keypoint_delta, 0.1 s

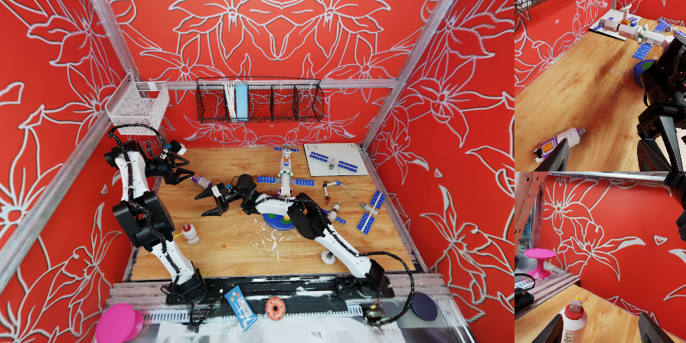R -206 683 399, -86 -13 -49, -45 -24 86, 68. L -257 600 514, 75 50 44, 50 2 -87, 61. Camera 863, 0 77 64, 100 -1 0

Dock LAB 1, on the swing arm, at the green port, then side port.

R493539488494491503493512517 L500500500502500496498500504
